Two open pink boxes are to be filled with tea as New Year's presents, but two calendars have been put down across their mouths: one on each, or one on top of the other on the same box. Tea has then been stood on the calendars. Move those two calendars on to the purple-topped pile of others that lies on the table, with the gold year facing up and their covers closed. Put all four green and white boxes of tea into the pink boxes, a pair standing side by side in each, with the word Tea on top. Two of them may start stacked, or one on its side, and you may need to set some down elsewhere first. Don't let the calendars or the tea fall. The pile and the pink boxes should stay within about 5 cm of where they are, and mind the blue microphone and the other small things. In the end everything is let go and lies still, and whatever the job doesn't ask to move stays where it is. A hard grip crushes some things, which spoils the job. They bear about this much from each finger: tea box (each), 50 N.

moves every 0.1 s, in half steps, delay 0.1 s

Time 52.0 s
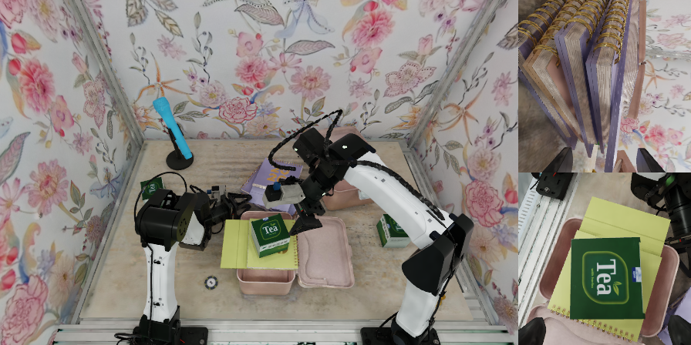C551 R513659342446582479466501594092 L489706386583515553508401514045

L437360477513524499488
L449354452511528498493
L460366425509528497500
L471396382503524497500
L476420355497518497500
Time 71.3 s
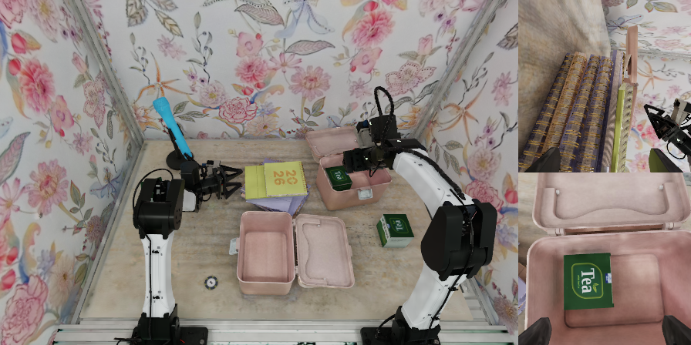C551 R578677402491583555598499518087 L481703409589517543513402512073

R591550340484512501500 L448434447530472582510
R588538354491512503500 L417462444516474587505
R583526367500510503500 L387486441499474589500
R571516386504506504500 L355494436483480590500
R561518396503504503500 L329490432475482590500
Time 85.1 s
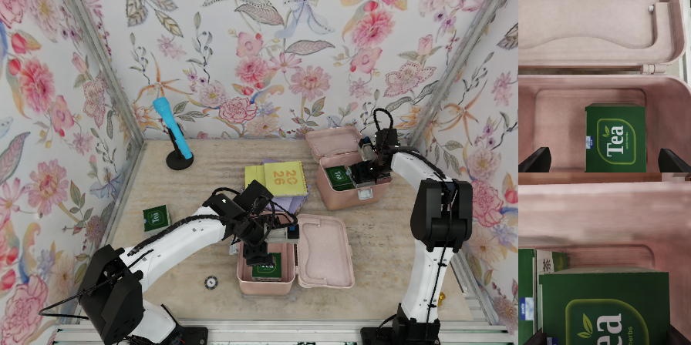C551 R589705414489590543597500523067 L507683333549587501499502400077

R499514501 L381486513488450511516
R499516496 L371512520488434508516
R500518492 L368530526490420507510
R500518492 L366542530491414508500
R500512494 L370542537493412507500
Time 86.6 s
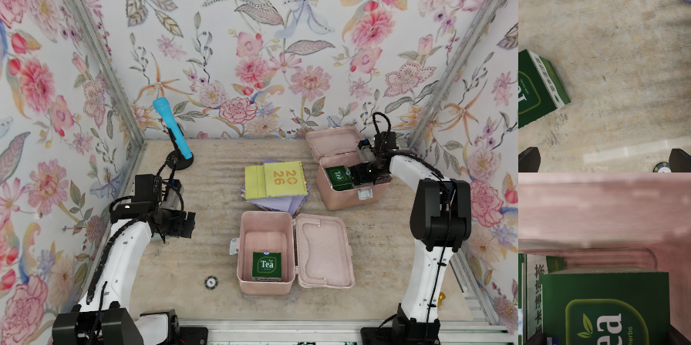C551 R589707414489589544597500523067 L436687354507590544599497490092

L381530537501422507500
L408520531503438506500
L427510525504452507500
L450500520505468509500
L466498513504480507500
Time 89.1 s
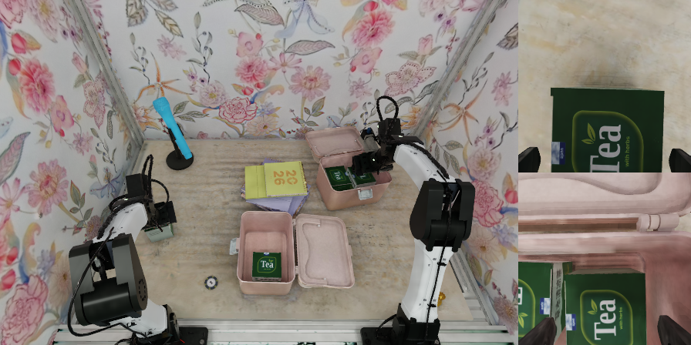C551 R589694415489590543597501523077 L413706367484590540594501534092

R505354383517512501500 L498518510
R515370343524520502516 L501508501
R522382339534526501516 L504508496
R529398347540530501509 L504510493
R534406355542532501500 L503512492
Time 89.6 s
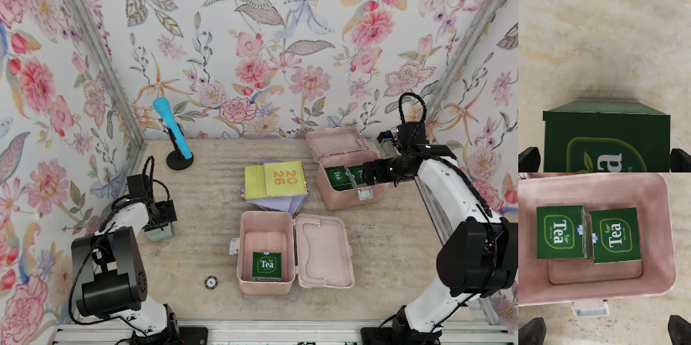C551 R589674387492587549599500516092 L412707369484589543594501534092

R534412375541530503500 L503510492
R535418391538528503500 L503510492
R528436422528524501500 L503504497
R522458444520518501500
R515478469511512500500
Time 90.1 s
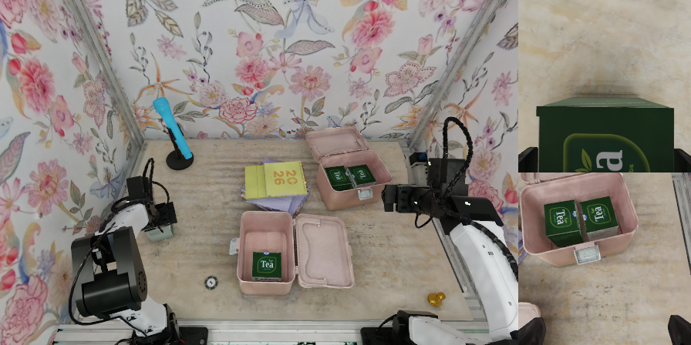C551 R594661363500574567600500501092 L413709368485590542595500532092

R512492483506508500500
R510490493504506499500
R510486496504506499500
R510484496504504499500
R509484497506504500500
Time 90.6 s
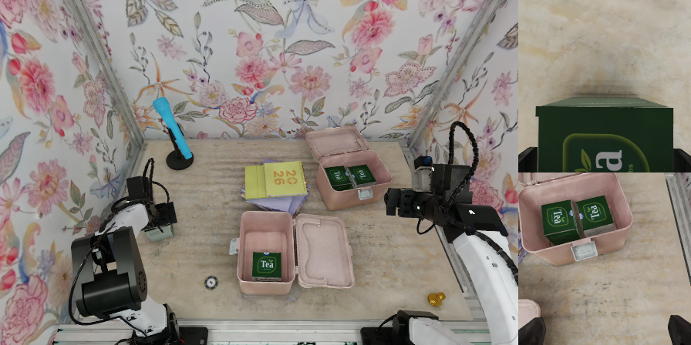C551 R594661360501574567600500498092 L413709368486590542595500532092

R507484499507504499500
R504484499507502499500
R503486500
R500492503
R500496503
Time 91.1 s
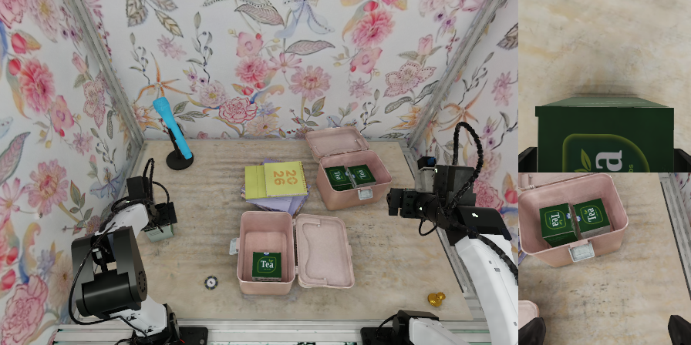C551 R595659359503573569600500496092 L413709368486590542595500532092

R500496503
R498496504
R498496504
R498498504
R500498503
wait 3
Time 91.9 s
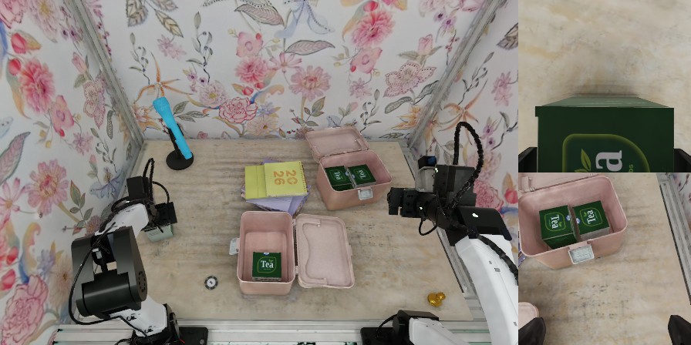C551 R595659360503572569600500496092 L413709368486590542595500532092

hold
L500500500500500500471
L500500500500500500471
L500498500500500500484
L500498500500500500494
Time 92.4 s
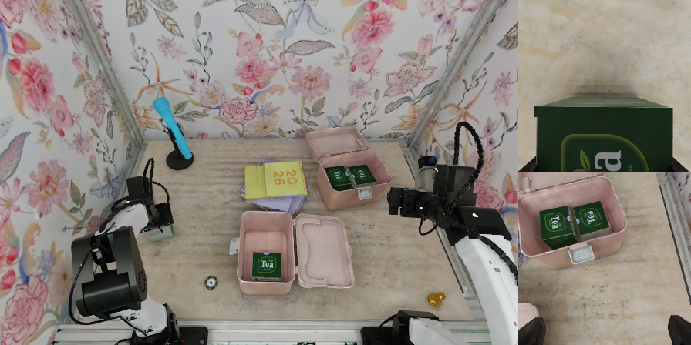C551 R595659360503572570600500496092 L413709368486590542595500532069

L500500500500500500495
hold
L500478500500500500506
L500456500
L537420490510520499500
L571386482523538501500
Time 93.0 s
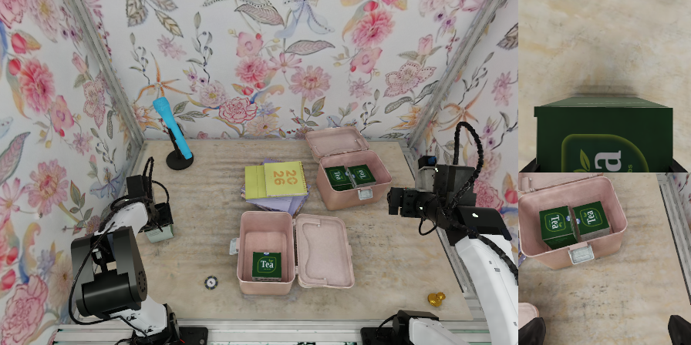C551 R595659360503572570600500496092 L413707368487591540595500532068

L603362472531556501500
L620362467533566500500
L624380460527570497500
L624390457524570497500
L630392460524572499500
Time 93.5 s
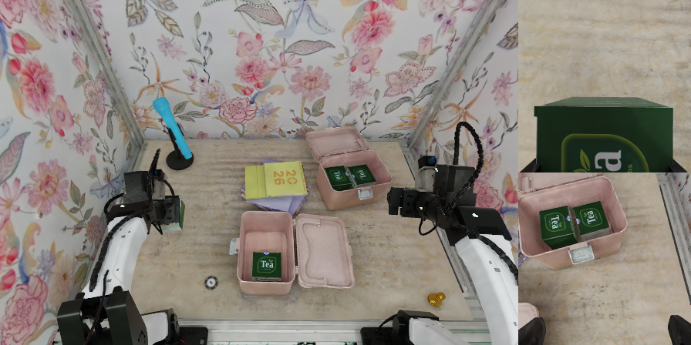C551 R595659360503572570600500496092 L431683363502582558600497500067

L638388463527576499500
L650406464524580502500
L657424462518582505500
L661436461517582506500
L658438461517582506500
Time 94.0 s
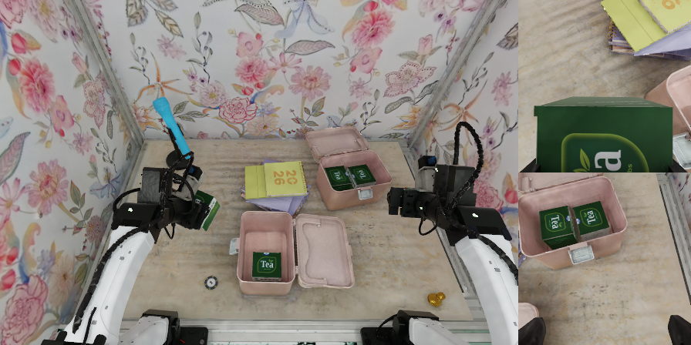C551 R595659360503572570600500496092 L459667356531575558588500452067

L655438464517580506500
L654440465517580506500
L647448469514578506500
L640456470513576507500
L597508486502566511500
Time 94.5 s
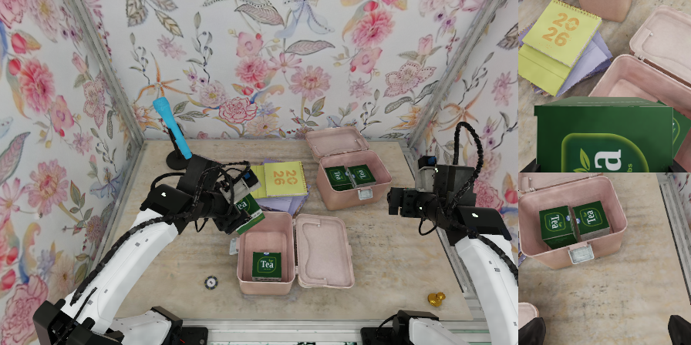C551 R595659360503572570600500496092 L490659350553575539551508414067

L561554498494558517500
L531590507487552521500
L524598511484552521500
L522580512487548515500
L524564511490546512500
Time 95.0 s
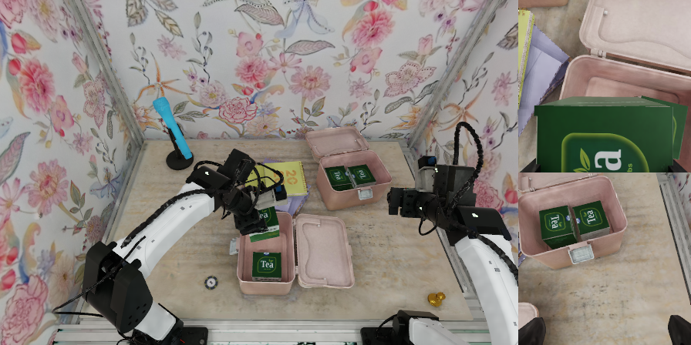C551 R595659360503572569600500496092 L501675350549586511518502402067

L520538503494536505500
L517522501496528501500
L510502493499520499500
L510490493499514496500
L509486492499508493500
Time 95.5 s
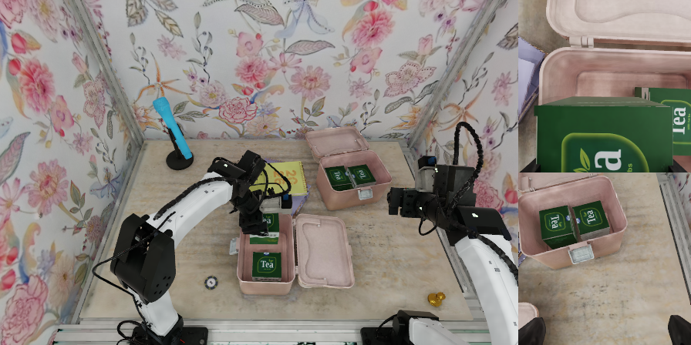C551 R595659360503572569600500496092 L503685352543590499501498400067

L509488492499506493500
L509490492497504494500
L509490492497504494500
L509490492497504494500
L506492495
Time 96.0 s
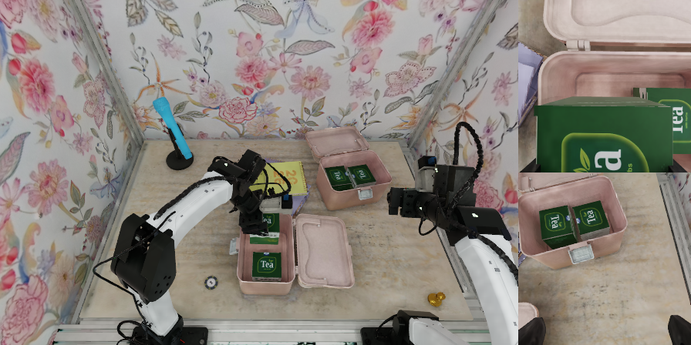C551 R595659360503572569600500496092 L503684352544590498499498400067

L504494496
L501496499
hold
hold
hold
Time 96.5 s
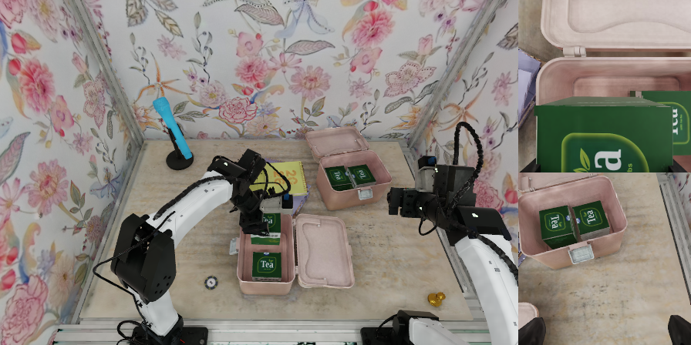C551 R595659360503572569600500496092 L504683351545589496498497400067

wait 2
L503520503
L507542504
L508574503500498500500
L507600502
L507612502
L508610503
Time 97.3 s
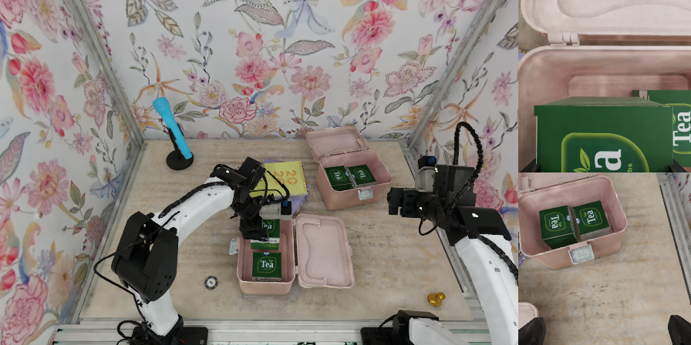C551 R595659360503572569600500496092 L503693351545589495498496400067

L511586506506496497500
L511564506506496497500
L512536510506496497500
L508524509506498497500
L504518504
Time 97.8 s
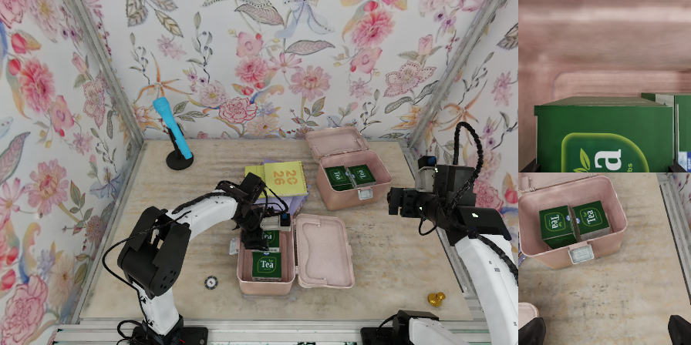C551 R595659360503572569600500496092 L504705351546589496498497400067

L500520500
L499518499
L499518499
L499516499
L499512499
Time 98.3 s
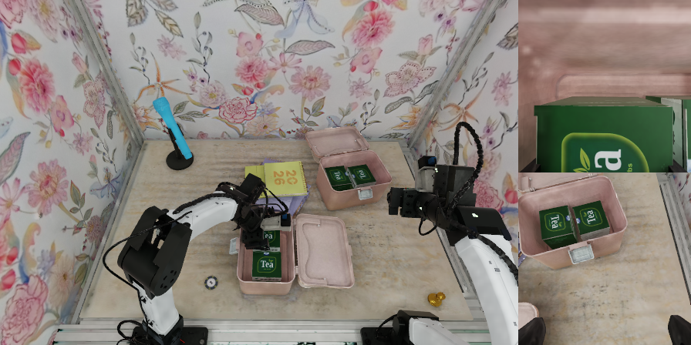C551 R595659360503572569600500496092 L505706351547588498498498400067

L499508499
L499504499
hold
hold
hold
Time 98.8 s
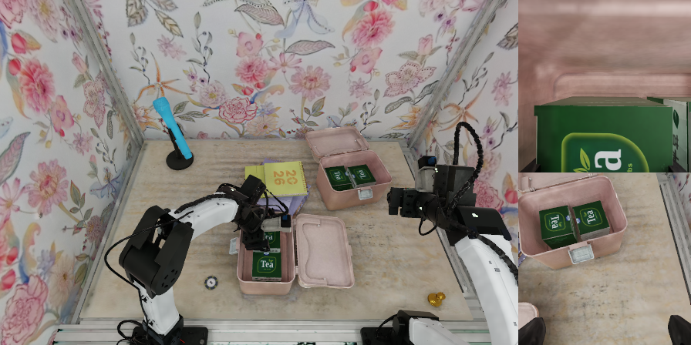C551 R595659360503572569600500496092 L505707351546589498499498400067

hold
L497500497499500501514
L499500499499500501509
L499474499
L497448500
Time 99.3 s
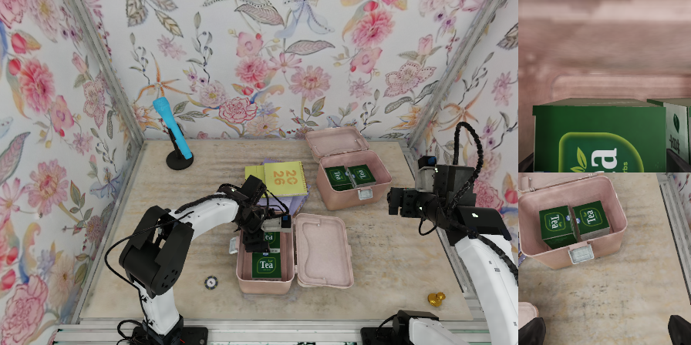C551 R595659360503572569600500496092 L505707351546589498499498400077

L497412500
L497384500
L483358491
L469342482
L431340474499488496500
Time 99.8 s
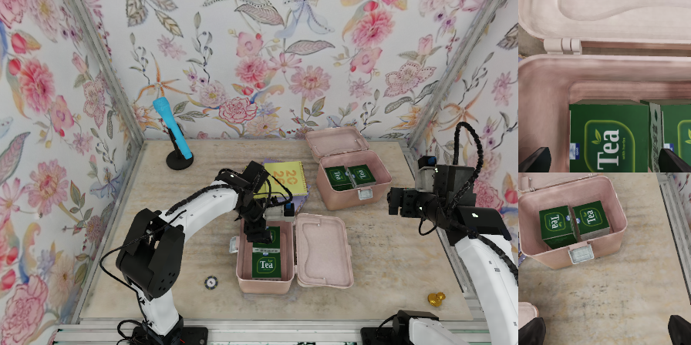C551 R595659360503572569600500496092 L506692352546589498499498400077

L398346473497476491500
L379364476496470487516
L388376477495470483516
L423406476495480483510
L448432474495486486500
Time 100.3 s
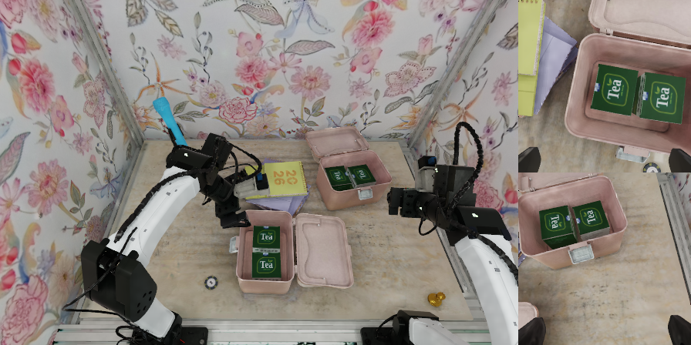C551 R595659360503572569600500496092 L488665353551585510518501402092

L477458475496496490500
L491470478499500493500
L498472483502502493500
L499472487503502494500
L500472489504502493500
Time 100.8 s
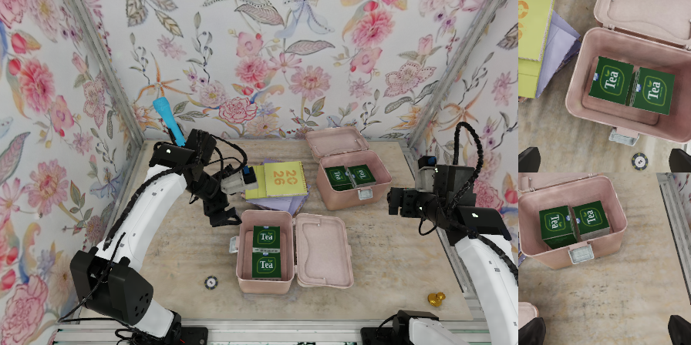C551 R595659360503572569600500496092 L483662351553584509523496403092

L499472490506502495500
L499476493506502495500
L499484496
L499494499
hold
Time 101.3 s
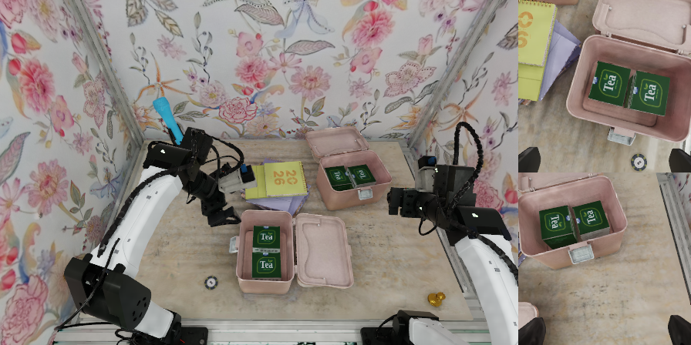C551 R595659360503572569600500496092 L483658350555583511522498402092

hold
hold
hold
hold
hold
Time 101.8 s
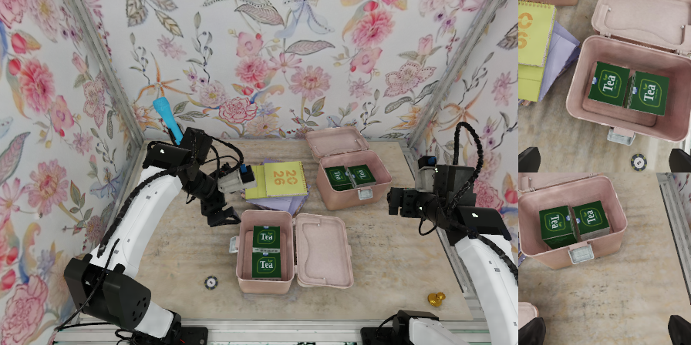C551 R595659360503572569600500496092 L483658350556583510521498402092

hold
hold
hold
hold
hold
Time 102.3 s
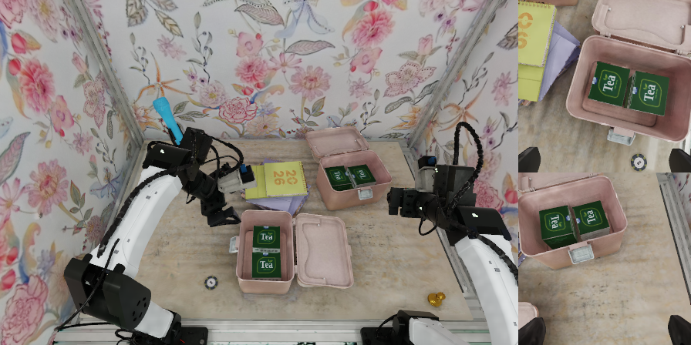C551 R595659360503572569600500496092 L483658350556583510521498402092

hold
hold
hold
hold
hold
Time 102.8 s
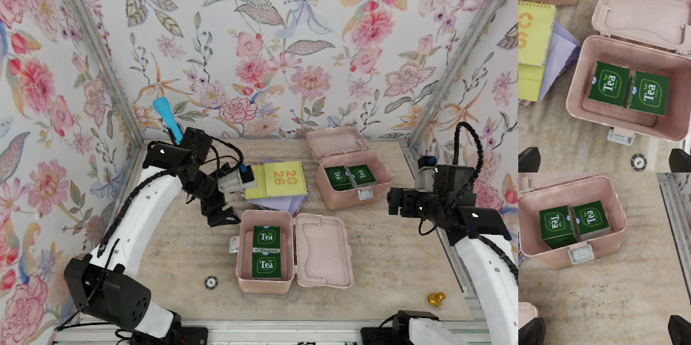C551 R595659360503572569600500496092 L483658350556583510521498402092

done
